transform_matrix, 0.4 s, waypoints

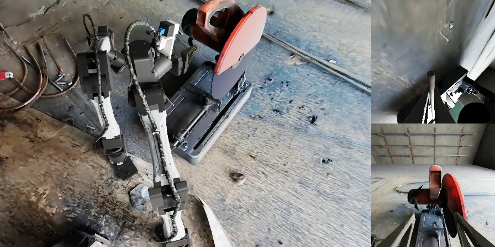R 285 162 510, 95 31 -7, 31 -95 2, 70. L 254 497 102, 56 -14 -82, 83 11 55, 10. Camera -89 -385 1169, 29 42 -86, 82 -57 0
right matrix: 0.063 0.315 0.947 0.285 0.040 -0.949 0.313 0.162 0.997 0.018 -0.072 0.510; gripper: 0.070
left matrix: -0.016 0.826 0.563 0.254 0.984 0.113 -0.137 0.497 -0.177 0.552 -0.815 0.102; gripper: 0.010

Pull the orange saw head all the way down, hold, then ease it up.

right matrix: 0.070 0.321 0.944 0.285 0.045 -0.947 0.319 0.163 0.997 0.020 -0.081 0.510
left matrix: -0.178 0.642 0.745 0.279 0.976 0.212 0.051 0.508 -0.125 0.737 -0.665 0.112; gripper: 0.000
